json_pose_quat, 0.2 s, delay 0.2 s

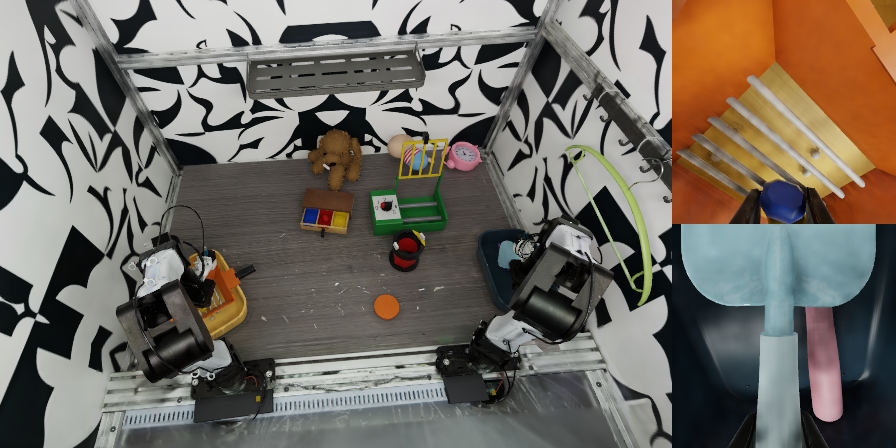R 158 -452 67, -4 -2 -100, -14 -99 2, 23. L 190 395 61, 0 0 -100, -26 -96 0, 25. Camera -181 50 940, 56 -3 -83, -8 -100 -2
{"right": {"position": [0.158, -0.452, 0.067], "rotation": [0.010, 0.997, -0.070, -0.021], "gripper": 0.023}, "left": {"position": [0.190, 0.395, 0.061], "rotation": [0.001, -0.991, 0.133, 0.000], "gripper": 0.025}}

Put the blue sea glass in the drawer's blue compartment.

{"right": {"position": [0.164, -0.454, 0.060], "rotation": [0.015, 0.997, -0.074, -0.012], "gripper": 0.000}, "left": {"gripper": 0.021}}
